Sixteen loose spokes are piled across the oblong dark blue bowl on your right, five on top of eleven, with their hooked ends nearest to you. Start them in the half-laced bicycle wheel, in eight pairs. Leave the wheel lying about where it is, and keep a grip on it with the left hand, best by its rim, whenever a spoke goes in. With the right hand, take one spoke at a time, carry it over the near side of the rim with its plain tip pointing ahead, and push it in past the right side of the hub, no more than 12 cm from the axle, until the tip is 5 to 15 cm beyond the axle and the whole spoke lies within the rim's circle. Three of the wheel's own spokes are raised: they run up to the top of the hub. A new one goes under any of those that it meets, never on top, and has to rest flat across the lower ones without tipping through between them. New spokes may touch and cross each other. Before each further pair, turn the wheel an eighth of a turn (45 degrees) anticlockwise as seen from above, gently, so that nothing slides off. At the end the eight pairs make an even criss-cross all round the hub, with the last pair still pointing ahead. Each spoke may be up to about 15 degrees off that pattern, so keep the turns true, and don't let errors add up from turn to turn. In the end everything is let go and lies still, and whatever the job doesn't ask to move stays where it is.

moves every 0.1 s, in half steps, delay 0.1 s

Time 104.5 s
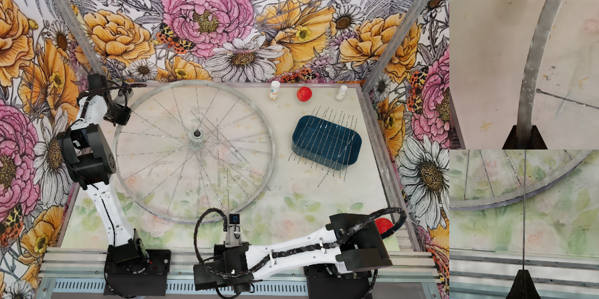C559 R507712294492586550600509502001 L407714414504591542594510468012

R468526515
R482526539
R500524568499500494500
R503522586499500494500
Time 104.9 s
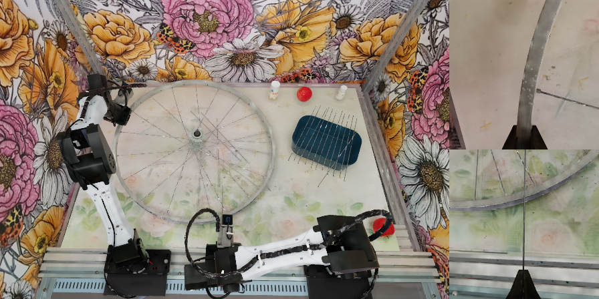C559 R501713296491586550599511499001 L407714414504591542594510468012

R505522591501496493500
R507518562498494493500
R509514563501492493500
R508510567499492494500
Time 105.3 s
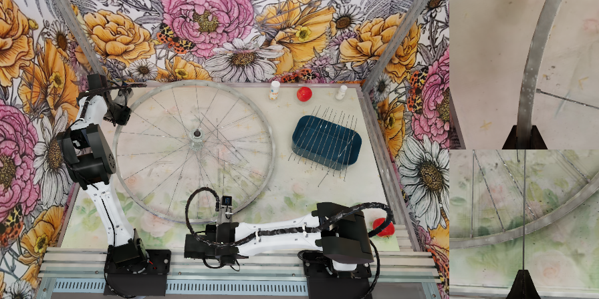C559 R501714309493586550599510496001 L407714414504591542594510468012

R509510586499494494500
R507508572500494497500
R506514571502494497500
R503520574507492498500
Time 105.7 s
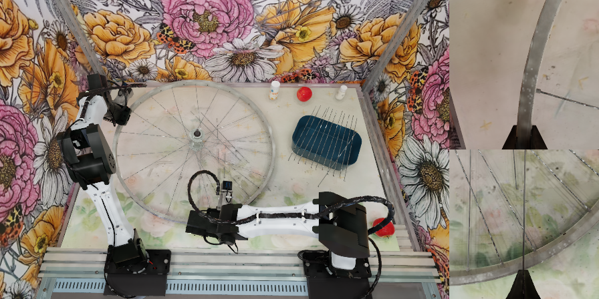C559 R501714321494586550599509496001 L407714414504591542594510468012

R503528586508494496500
R506530573509496495500
R503532576511496493500
R502534578511496493500
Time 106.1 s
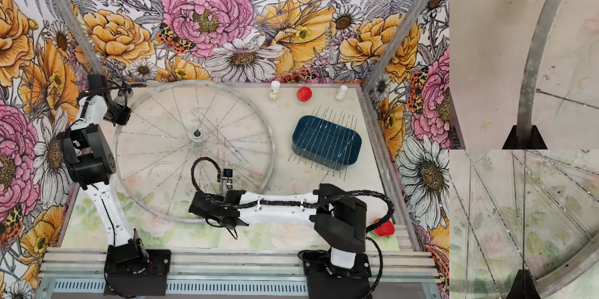C559 R502715331493585552599510497001 L407714414505591542594510468012

R503536581511496493500
R502534575509496495500
R496528553507494498500
R492524542504494498500
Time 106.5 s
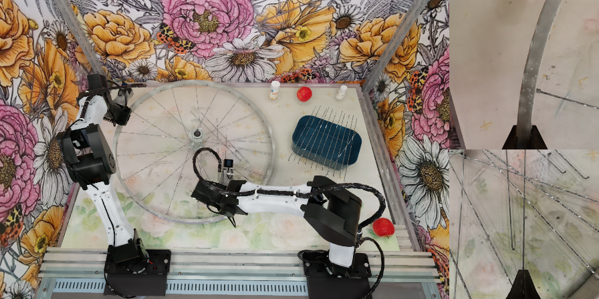C559 R503718342495583556600508496001 L407714414505591542594510468012

R493522538502494497500
R496524538502494497500
R494522536
R492520532
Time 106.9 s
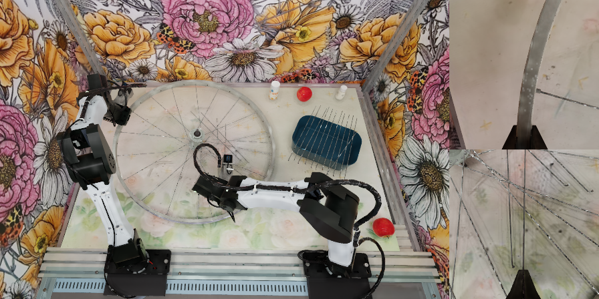C559 R503719347495582557600508498001 L407714414505591542594510468012

R493520528
R491520524
R493520522
R491522524
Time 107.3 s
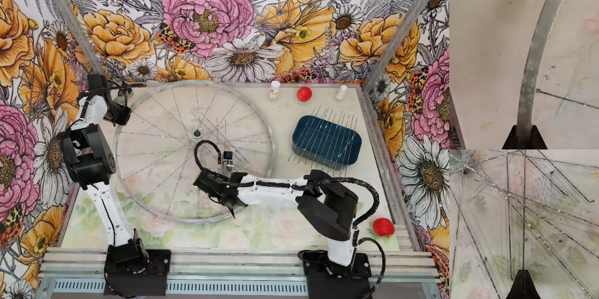C559 R503719350495581558600508498001 L407714414505591542594510468012

R492522519
R493522512
R492520507
R492520507
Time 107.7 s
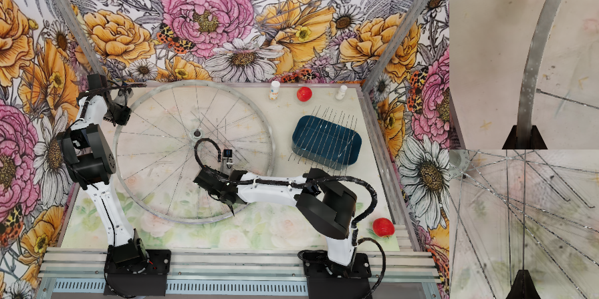C559 R503719352495581558600507498001 L407714414505591542594510468012

R492520507
R492520507
R493518505
R493512502
R494506501
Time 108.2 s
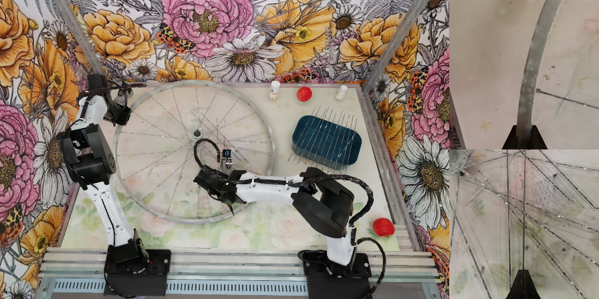C559 R502721353495581558600507499001 L407714414505591542594510468012

R496502499
hold
hold
hold
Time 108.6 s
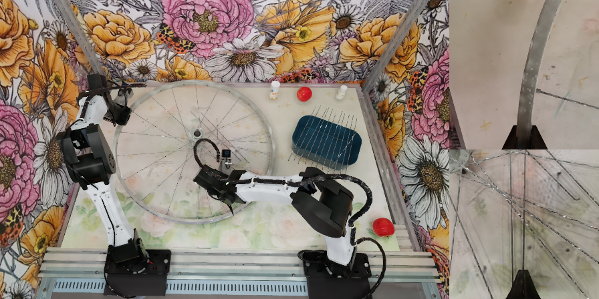C559 R502722353493582557600508500001 L407714414505591542594510468012

hold
R500504500
R500506500
R497510500
R497512500
R497510500500502500508
R497506500500502500508
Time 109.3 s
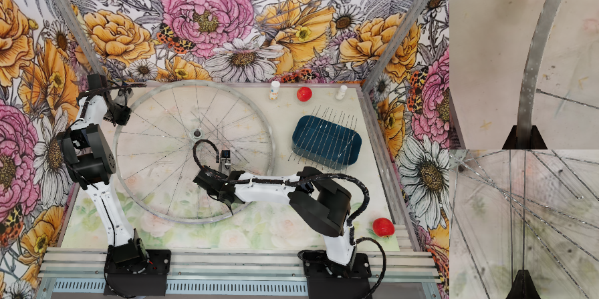C559 R501723353494582557600508500001 L407714414505591542594510468012

R498506499500502500511
R501502498500502500506
R502496497
R502492497
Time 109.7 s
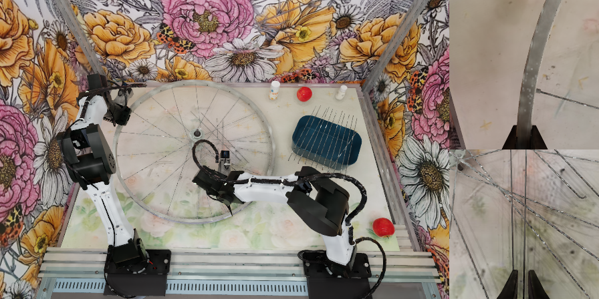C559 R501724353494582557600507500012 L407714414505591542594510468012

R504474495
R507454495
R522432497500504500500 L500502500
R538412500500508500500
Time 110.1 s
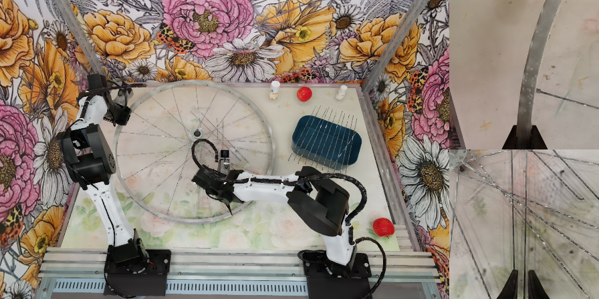C559 R501723353495582557600506500012 L407714414505591542594510468012

R536420500502508501500
R553432506502514501507 L498504499
R575456508498520499507 L497506498
R598466511498526496500 L497508498498498499500
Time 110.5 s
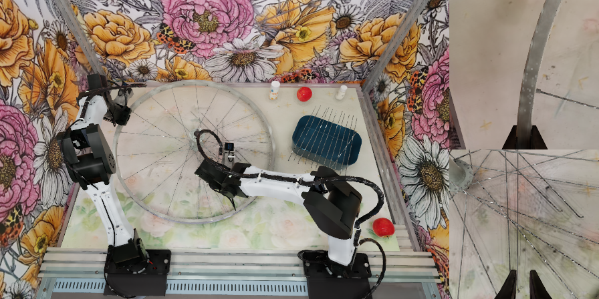C559 R505713355496582557600507497016 L407714414505591542594510468012

R590474505498524496500 L497508498
R592478499498524496500 L495510493498498496500
R595482496499524494500 L493514492498496496500
R608482498499528494500 L493516489497494495500
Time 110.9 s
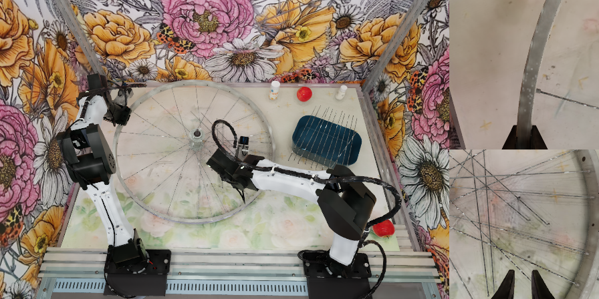C559 R516710358503583556599506486018 L407714414505591542594510468012

R592480499499524494500 L493514489498494496500
R591478495501524496500 L493514487498494496500
R595480489502524494500 L491514485498492496500
R611482485501526493500 L491514485498492496500
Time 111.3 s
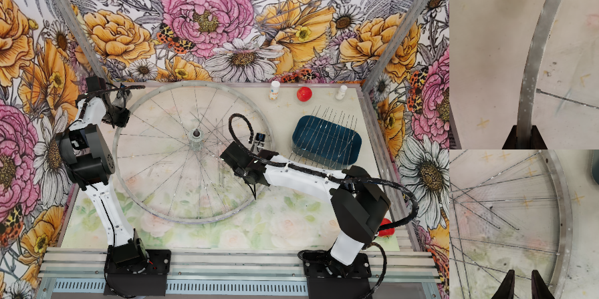C559 R528709359509584554597506475018 L407716412506591541595508470012

R594482487501522493500 L491512488498494496500
R594482485501522493500 L493510487498492496500
R594484477501522493500 L492508484500490497500
R609486471500526490500 L490508480500490497500
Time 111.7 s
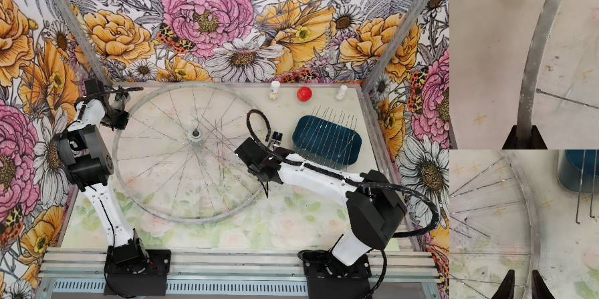C559 R541707359515584552594504465018 L406717410506591540596506473012

R591486475502522491500 L492506484500490497500
R589486474502522491500 L491504485501490498500
R593488472501522493500 L490504480501488498500
R608488466499524492500 L490504477501486498500
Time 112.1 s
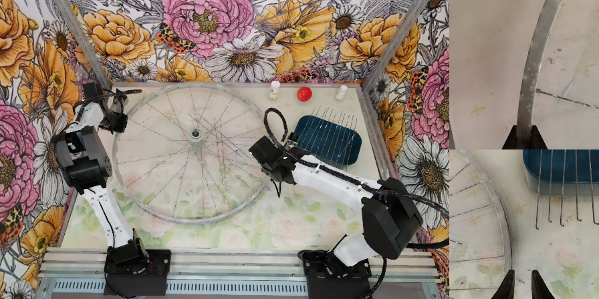C559 R552705357522584549590503456018 L405718407506591540597504476012

R588490470501520493500 L491502483500488500500
R584492467499518492500 L491502483500486500500
R588498462497516490500 L490502477500484500500
R603500459497520490500 L489502469500482500500
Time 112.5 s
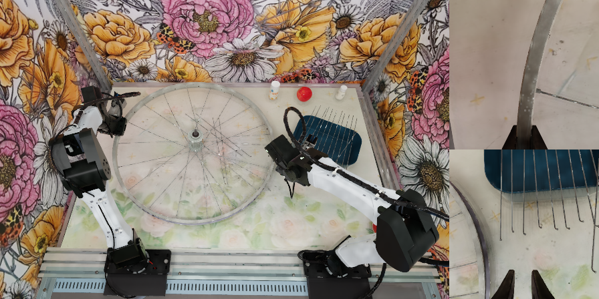C559 R565704355527584547585502447018 L404718404504591540598504480012

R581498465499514492500 L490502477500484500500
R577508467499510492500 L488502463500478500500
R577524467497508490500 L488502447502470501500
R584530467497510490500 L487500436502466501500
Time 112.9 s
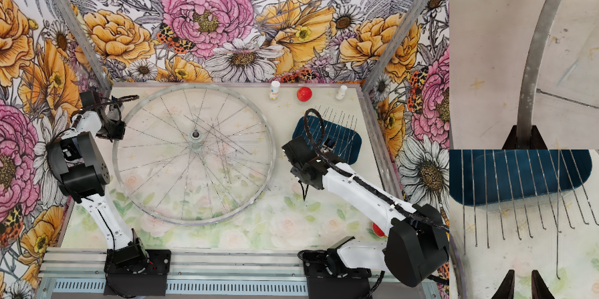C559 R577704351532584543579501439018 L403718398502591540599504487012

R557524476498506493500 L487500436502462501500
R530516488 L489502440502464501500
R511510493 L492502445503464500500
R507508491 L494500447504464501500
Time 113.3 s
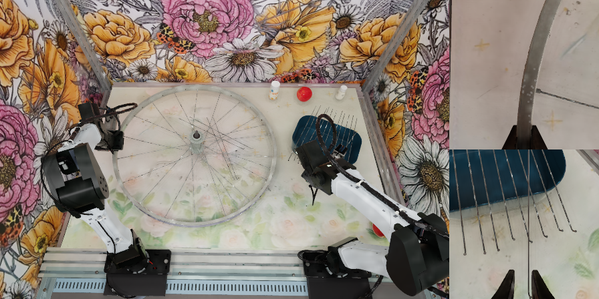C559 R585708349536584541577498436018 L403718385496592539600504502012

R506504489 L495500448504464501500
R507504488 L497500449504464501500
R506504489 L499500453504464501500
R505500494 L499500456504464501500
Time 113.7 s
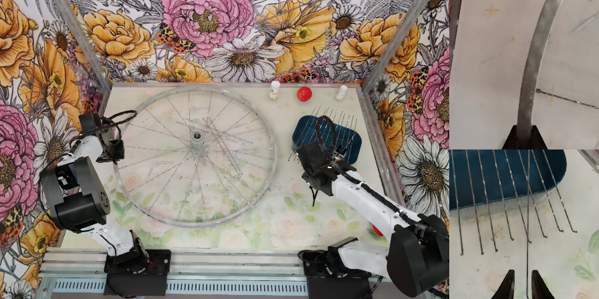C559 R586709348536584541577498437018 L404718375490592538599504515012

R502500497 L501500460505464504500
L501498463506464505500
L502494468506466505500
L502492471505468507500
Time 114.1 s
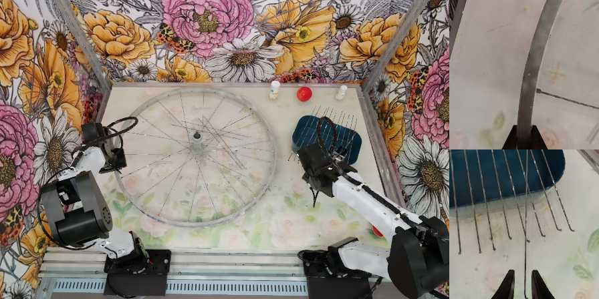C559 R586709348536584541577498437018 L406718365485592535596504528012

L498494486506474505500
L499492489505474507500
L499492492505476507500
L499490494505476507500
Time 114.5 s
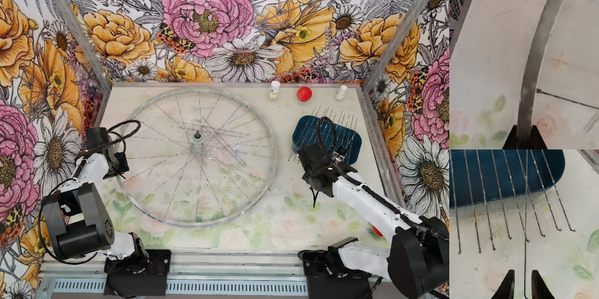C559 R586709348536584541577498437018 L408717360481592534593506535012

L500490497505478507500
L498490499505478507500
L498490499507480508500
L496492502508482506500
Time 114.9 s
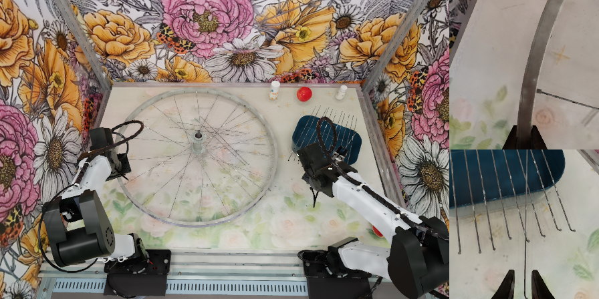C559 R586709348536584541577498437018 L410715358477592532592509539012

L496492505508482506500
L496490505506482505500
L497492508506484505500
L494492511506484505500
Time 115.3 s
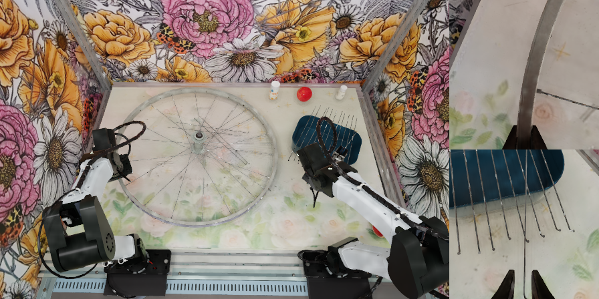C559 R586709348537583541577497437018 L411714356475592531591510541012

L492494514506486505500
L490494515508488506500
L489494517508488506500
L488494519508488506500
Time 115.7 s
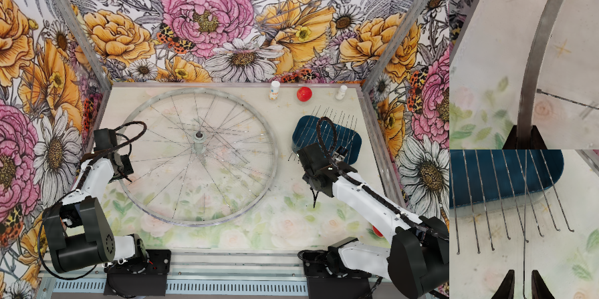C559 R586709348537583541577497437018 L411714355475592530590511542012

L488494519509488505500
L486494517509490505500
L485494516509490505500
L485494516509490505500
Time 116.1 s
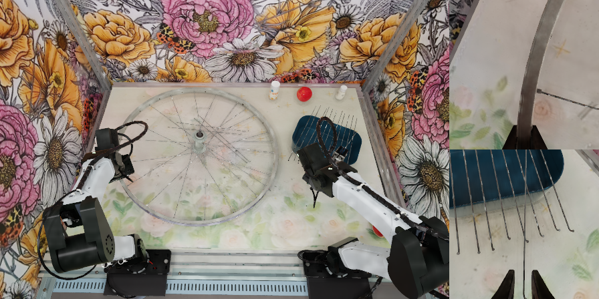C559 R586709348537583541577497437018 L412714355474592530590511543012

L485494516508492503500
L488494516508492503500
L490492513506494502500
L491490508506494502500
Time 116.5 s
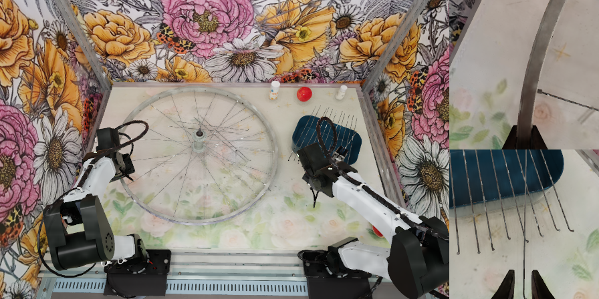C559 R586709348537583541577497437018 L411714357473591531589511544012

L492490507505496504500
L493492505
L495494503
L497494500
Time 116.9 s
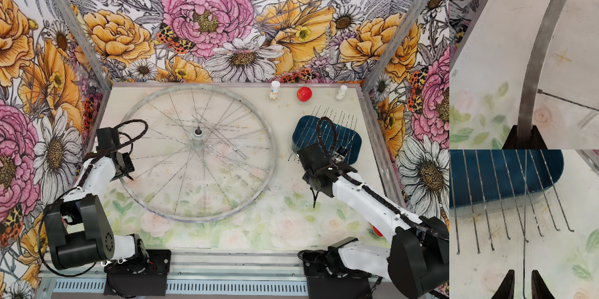C559 R586709348537583541577497437018 L411714357472590532588511547012

L499494502
L499494502
L499494502
L499494502
L499494502
L499496502
L499496502
L499496502
L499496502
R500504500 L499496502
R500510500 L499496502
R500514500 L499496502
R498516503 L499496502
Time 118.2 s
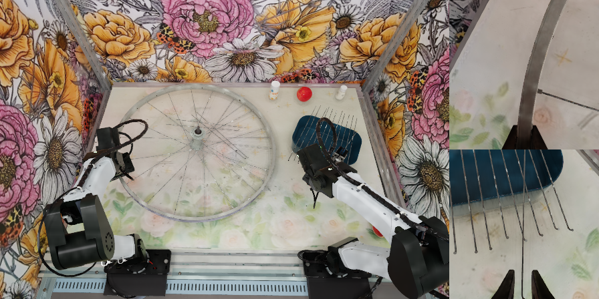C559 R587710347537584540577496437018 L411714357472590532588511547012

R498514506 L499496502
R497514508 L499496502
R498514506 L499496502
R497514508 L499496502
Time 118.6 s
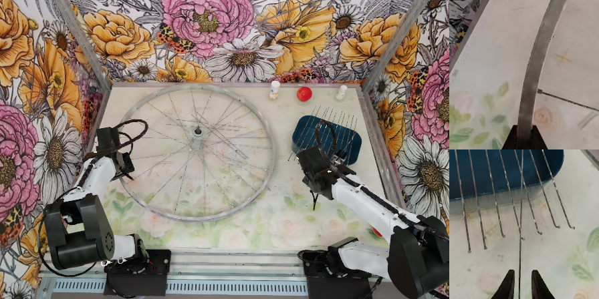C559 R587712347537584540577496437018 L411714357471590532588511547012

R499514507 L499496502
R498514509 L499496502
R498512506 L499496502
R497508508 L499496502
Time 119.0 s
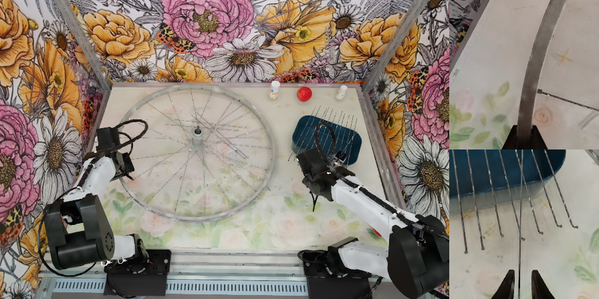C559 R587713346537584541577497437018 L411714357471590531588512547012

R498506506 L500496503
R498506506 L500496503
R498506506502500501495 L500496503
R498506506502500501495 L500496503
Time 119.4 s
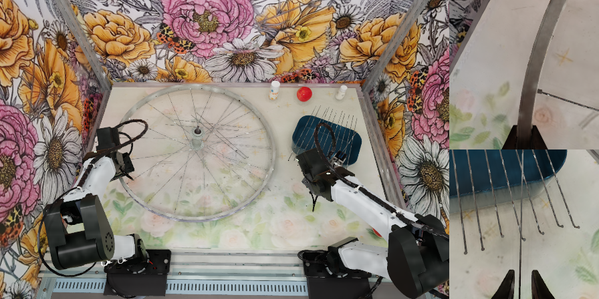C559 R587713347537583541577497436018 L410714357471590531588512547012

R498504506500500500493
R499502504500500500494
R500500503500500500495
R499496502502500501495
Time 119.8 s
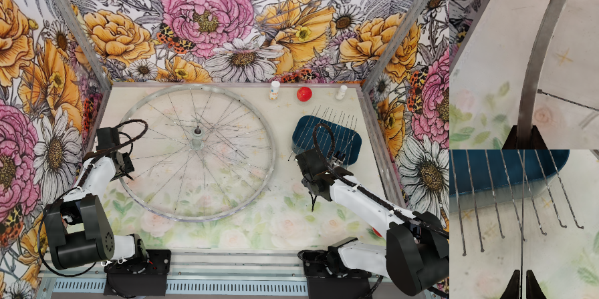C559 R587714347537583541577497437006 L410714357471590531588512547012

hold
hold
hold
hold
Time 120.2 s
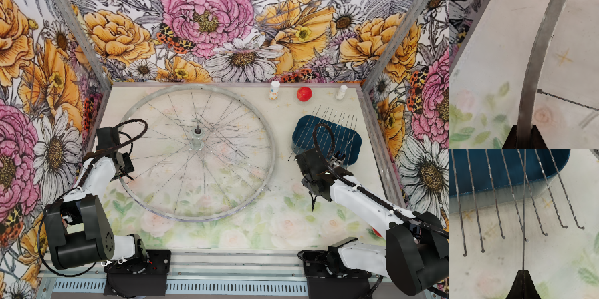C559 R587714347537583541577497437001 L410713357471590532588512547012

R499486502
R500474500
R489454489
R478436480
R465428460
R459430442
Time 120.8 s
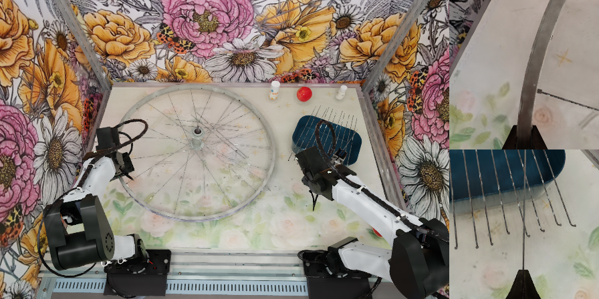C559 R584708346535583543578499437001 L410713357471590532588512546012

R477454449497506498500
R500476464497510495500
R514492478497510495500
R511494489497508495500
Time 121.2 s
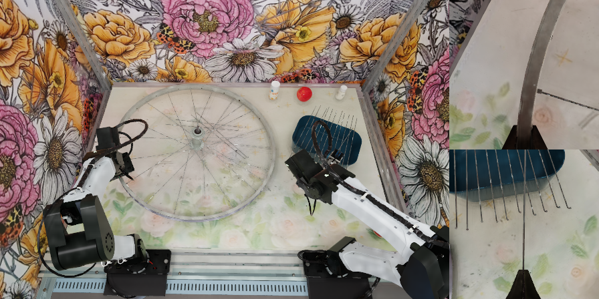C559 R579702341534583543579500438001 L410713357471590532588512546012

R507494495500506497500
R505492497
R503494500
R502494501
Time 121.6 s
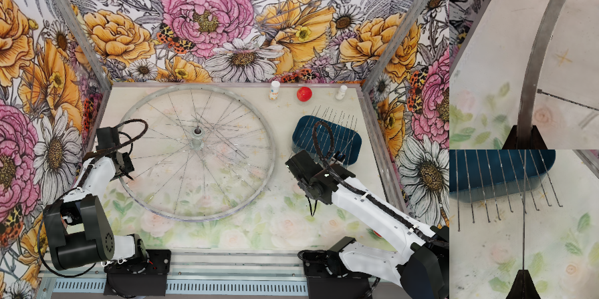C559 R580701340536583542577498436001 L410713357471590532588512546012

hold
hold
hold
hold
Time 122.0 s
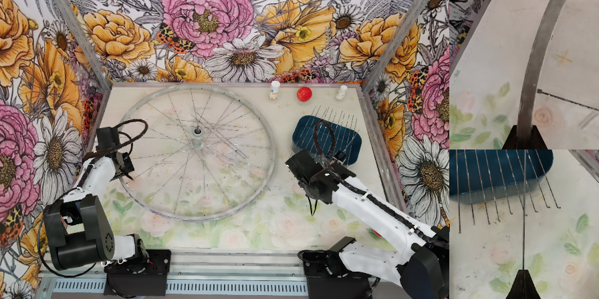C559 R580701340537583542576499435001 L410713357471590532588512546012

hold
R481502498499492502500
R464502494499488502500
R436502488496480505500
R421502484495476506500
R415504482495476509500
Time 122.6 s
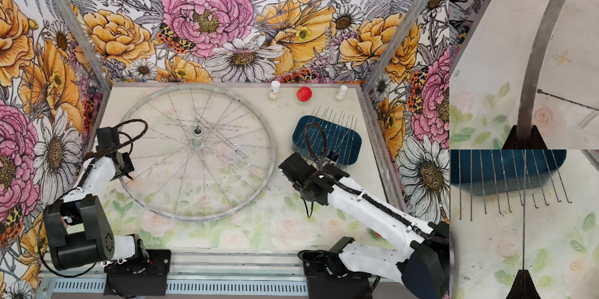C559 R574701339533583544581498442001 L410713357471590532588512546012

R415506476495476509500
R411508471493476509500
R409508467491476511500
R430508473491482511500
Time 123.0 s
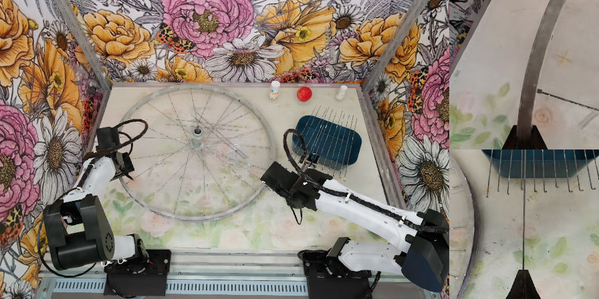C559 R560700337525584549589500455001 L410713357471590532588512546012

R432508470490482510500
R426508468490480510500
R410508462490476510500
R429510467490482510500
